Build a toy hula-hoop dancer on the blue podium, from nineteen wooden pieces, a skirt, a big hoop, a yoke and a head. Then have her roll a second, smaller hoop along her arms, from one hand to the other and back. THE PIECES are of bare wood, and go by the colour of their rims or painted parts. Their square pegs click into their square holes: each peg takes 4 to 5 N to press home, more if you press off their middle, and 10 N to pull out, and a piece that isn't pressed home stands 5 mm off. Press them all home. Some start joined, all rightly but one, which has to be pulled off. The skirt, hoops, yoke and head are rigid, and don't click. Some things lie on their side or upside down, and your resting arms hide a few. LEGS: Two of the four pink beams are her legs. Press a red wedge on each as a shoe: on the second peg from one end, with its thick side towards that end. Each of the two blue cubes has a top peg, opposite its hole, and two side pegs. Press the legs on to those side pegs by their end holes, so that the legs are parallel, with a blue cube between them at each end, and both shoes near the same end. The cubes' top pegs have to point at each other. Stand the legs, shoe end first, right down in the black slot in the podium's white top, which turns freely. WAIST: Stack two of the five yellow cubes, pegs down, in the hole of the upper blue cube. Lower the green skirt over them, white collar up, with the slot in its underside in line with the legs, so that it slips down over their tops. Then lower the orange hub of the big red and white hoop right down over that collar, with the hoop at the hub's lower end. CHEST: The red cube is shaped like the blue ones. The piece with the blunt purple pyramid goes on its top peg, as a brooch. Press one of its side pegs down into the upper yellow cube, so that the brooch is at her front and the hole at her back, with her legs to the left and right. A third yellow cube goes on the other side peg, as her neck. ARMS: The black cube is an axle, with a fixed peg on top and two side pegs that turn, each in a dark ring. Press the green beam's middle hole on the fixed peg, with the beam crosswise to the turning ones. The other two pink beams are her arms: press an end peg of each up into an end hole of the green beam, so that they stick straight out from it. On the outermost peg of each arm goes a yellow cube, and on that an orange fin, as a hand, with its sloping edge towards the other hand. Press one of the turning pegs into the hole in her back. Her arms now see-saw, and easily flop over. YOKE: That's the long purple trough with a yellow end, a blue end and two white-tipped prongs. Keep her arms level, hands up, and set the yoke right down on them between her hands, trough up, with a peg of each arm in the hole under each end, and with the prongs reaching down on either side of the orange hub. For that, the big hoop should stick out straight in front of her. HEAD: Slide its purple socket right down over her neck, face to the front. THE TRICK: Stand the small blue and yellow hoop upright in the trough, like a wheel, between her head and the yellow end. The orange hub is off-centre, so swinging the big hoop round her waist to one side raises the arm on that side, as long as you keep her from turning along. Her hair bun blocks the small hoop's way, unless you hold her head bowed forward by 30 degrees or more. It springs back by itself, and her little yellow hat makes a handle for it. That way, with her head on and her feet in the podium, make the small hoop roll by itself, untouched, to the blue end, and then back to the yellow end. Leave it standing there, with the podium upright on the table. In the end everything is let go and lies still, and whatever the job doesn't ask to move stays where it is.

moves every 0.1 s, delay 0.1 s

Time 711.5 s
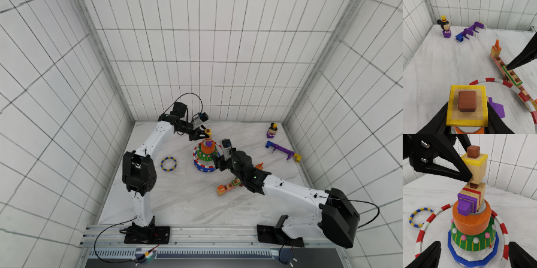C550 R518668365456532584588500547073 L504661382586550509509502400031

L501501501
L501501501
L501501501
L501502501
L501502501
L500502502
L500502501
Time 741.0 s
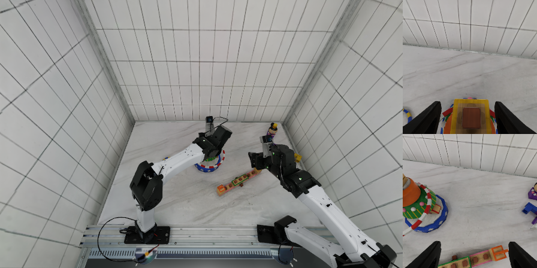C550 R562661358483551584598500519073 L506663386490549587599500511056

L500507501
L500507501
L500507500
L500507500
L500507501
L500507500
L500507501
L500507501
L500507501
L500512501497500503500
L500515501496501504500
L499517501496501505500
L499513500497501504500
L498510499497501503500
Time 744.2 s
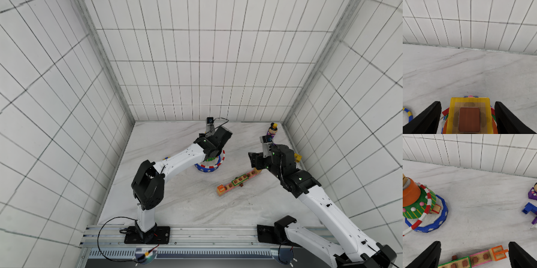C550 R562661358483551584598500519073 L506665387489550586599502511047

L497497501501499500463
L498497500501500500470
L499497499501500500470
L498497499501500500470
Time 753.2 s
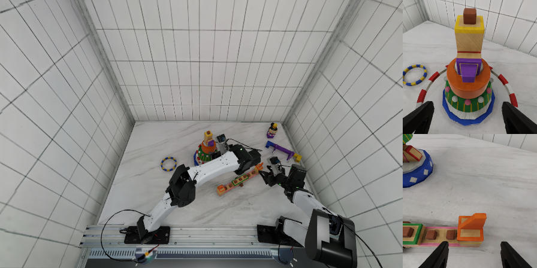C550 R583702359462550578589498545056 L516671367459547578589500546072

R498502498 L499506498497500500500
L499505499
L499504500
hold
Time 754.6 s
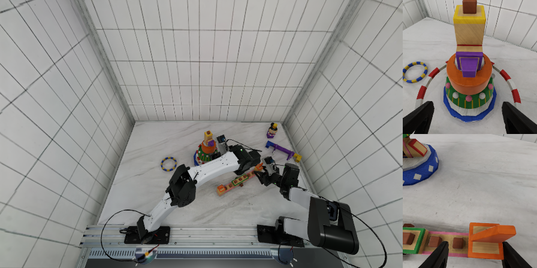C550 R577707361457551575587501549056 L517673367459549577589501546072

R503498513503504499500
R502500513502504499500
R502501513501503499500
R503498512502503499500
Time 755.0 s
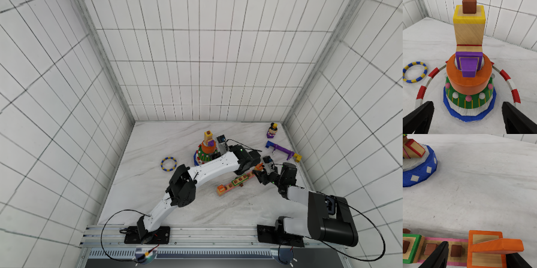C550 R576709363458551575587501549056 L517673367459549577589501546072

R504496511502503499500
R505492510503504499500
R505492509503503499500
R505493509503503499500
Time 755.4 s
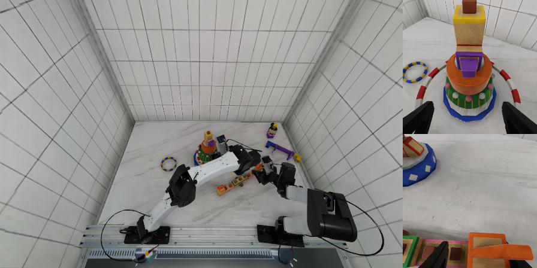C550 R576710364458551575587501548056 L517673367459549577589501546072

R505493509502503499500
R505494508502503499500
R505494508502503499500
R505494508502503499500
R505494508502503499500
R505494508502503499500
R505494508502503499500
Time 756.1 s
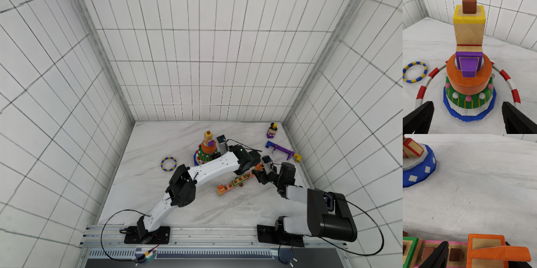C550 R576709364458551575588501548056 L517673367459549577589501546072

R504495507502502499500
R503496505
R502498503
hold
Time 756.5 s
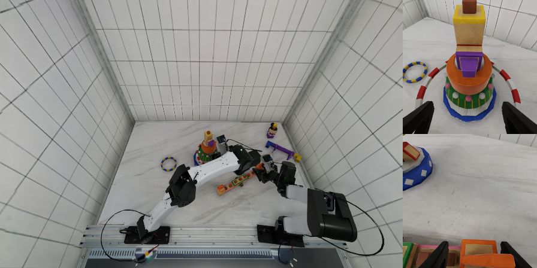C550 R577708365460550577588500547056 L517673367459549577589501546072

hold
hold
R501501500499501500460
R502501500499501500460
R501501500499501500463
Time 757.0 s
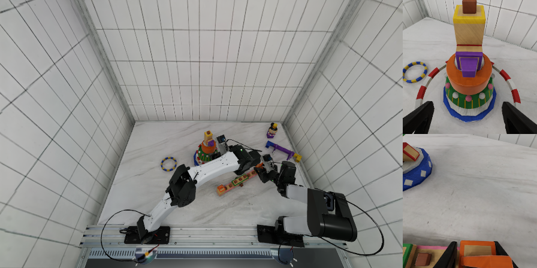C550 R577708366460550577589499546034 L517673367459549577589501546072

R501501499499500500470
R501501499499500500470
R501501499500500500470
R501495500 L494496498496500501520
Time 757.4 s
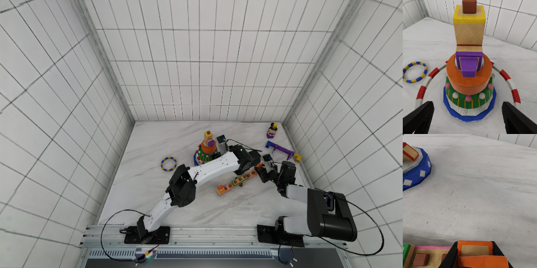C550 R577708366460550577589499546031 L517673367459549577589501546072

R501490500 L488493496493501501520
R501481500 L484488494488503500511
R500472501 L480481493485504499500
R499466503500499502490 L479475495483506497500
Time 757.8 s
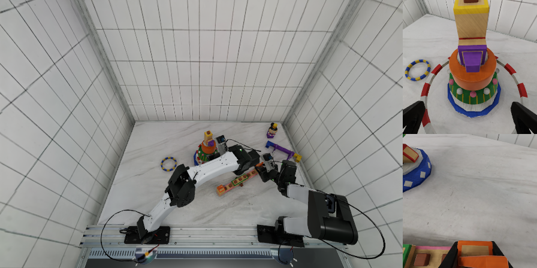C550 R577705366461550577589499546031 L515674365460554574589506544091

R498465505499498503490 L479474496482508497500
R497467508496495506490 L482477496482510497500
R495469511495493509490 L485480497482512497500
R494469515494491511490 L488480498483514497500
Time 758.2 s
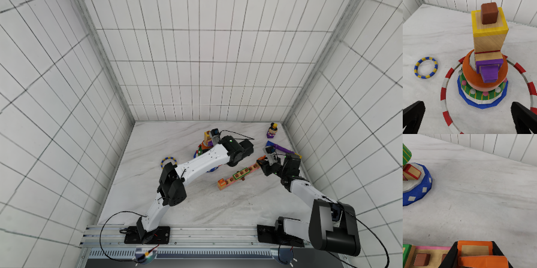C550 R578694371460549578589499546031 L509668365465567566592511537091

R493473516493490513490 L489479498483516496500
R492474516493489514490 L490476499484518495500
R492473516493488515490 L490475499486519495500
R494471517494490514490 L490474500487521494500
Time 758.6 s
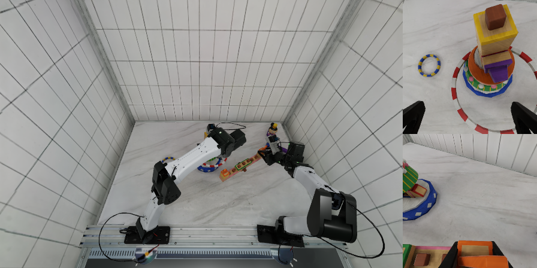C550 R579685380451548573585508552031 L505665365474578556596516522091

R496470518495491513490 L490474500487523494500
R497469519497493510490 L491475501488524493500
R498469521498496508490 L492475501490524493500
R497477514497497507490 L496479499493520493500
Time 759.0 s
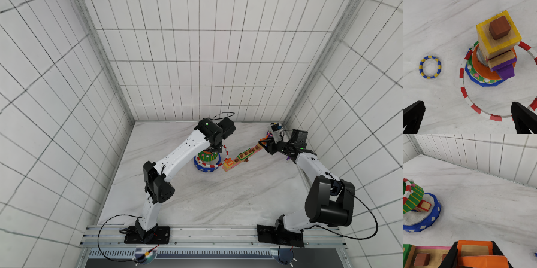C550 R580675389445545570582513556031 L500661365486587547599515502091

R499476514498499506490 L497479499495520493500
R500475517498501505490 L497479499496520493500
R500476517499501504490 L496479501497518493500
R502472520500503503490 L495478502498519492500
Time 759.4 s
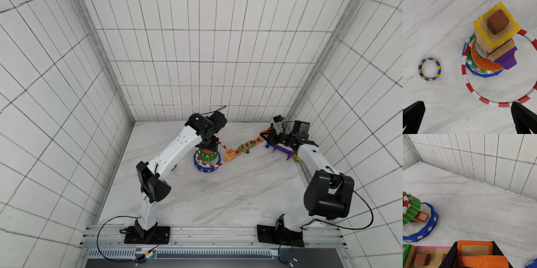C550 R581667397445543572582513555031 L497659365495592540598513483091

R502472522500505502490 L495477501498521491500
R501476519499504501490 L496478500499519491500
R502474520500505501490 L497478501500520490500
R503473521500506501490 L498478501501522490500
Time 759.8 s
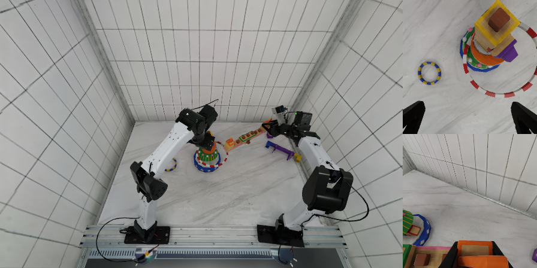C550 R583658405449541576585510552031 L494657365505594534594507467091

R502478517499506502490 L500480502502519491500
R502477519500506501490 L500479504504520490500
R502476520500507501490 L501478506505523488500
R502478524500508501490 L502477511507525486500
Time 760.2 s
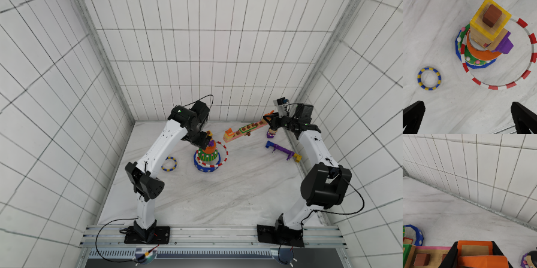C550 R585651412454539580588507547031 L491655366514595529587502451091

R501483524500509501490 L503476514509526485500
R500498523498510501490 L507477516512527485500
R499509524496512500490 L510478517514528485500
R498522526495513499490 L512478519515526485500
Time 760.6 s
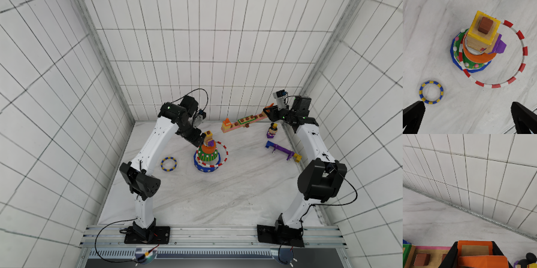C550 R585646419460539583591505541031 L488653369527593526577496436091

R498528527495515498490 L512476521517525485500
R499521522497513498490 L512477517515520487500
R500520521499513498490 L512480517514518489500
R500520522500514497490 L512482517514516489500
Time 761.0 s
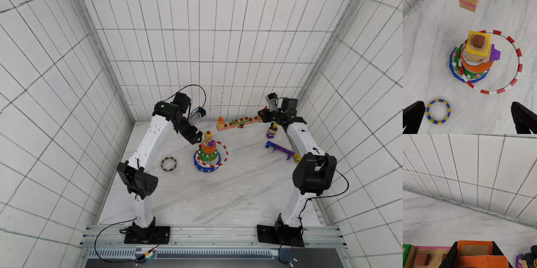C550 R583658426473549583596504529031 L488651373542587526560495420092

R499520522501513497490 L512484519513514490500
R496528521500514497490 L511486519512511491500
R495532520500515496490 L511489517510509492500
R497528517501514497490 L511491516508508493500
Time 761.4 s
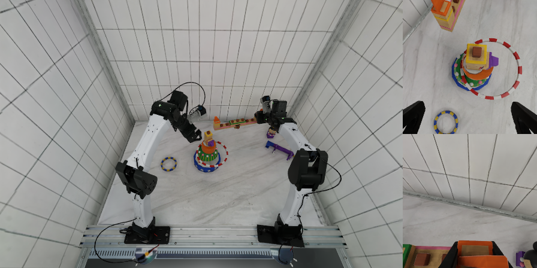C550 R581668431485553583598500518031 L489649376549582528550499414092

R496530515501515496490 L509493514506506494500
R496531514501516495490 L507493513505504494500
R498522512502514496490 L507490511505503494500
R494520510503512497490 L506487510506502494500
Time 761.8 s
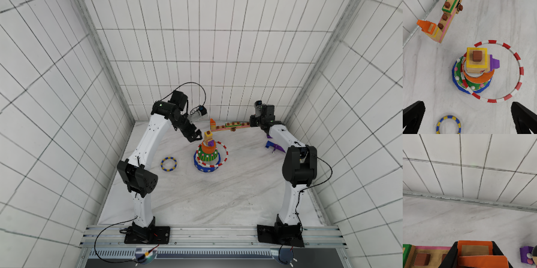C550 R579678434497557582600494507031 L490650377551582527547500412092

R492517509504511497490 L506487509506502494500
R485509508505508498490 L506488510506502494500
R477504506505505499490 L506488509505502495500
R469492503505500501490 L506488509505502495500
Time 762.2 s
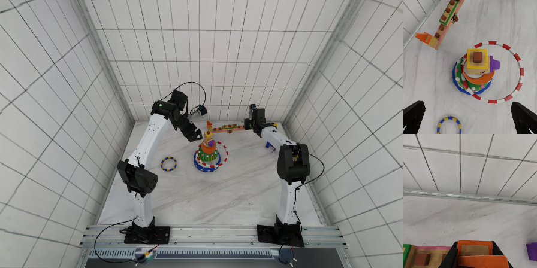C550 R575686435507558581599489500031 L490650378552581527547500412092

R464481502506496503490 L505489508505502495500
R472478503506496503490 L505490508505502495500
R471471503506494504490 L505490507504501495500
R469465501506492505490 L505490507504501495500
